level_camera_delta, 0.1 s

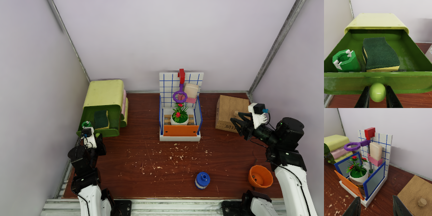R 311 576 414, -56 21 80, 82 1 57, 44. L -314 693 393, -8 26 96, 100 0 8, 23. Camera 883, -1 78 63, 100 1 0

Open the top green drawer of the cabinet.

R500500500500500500499 L501502501499501500490
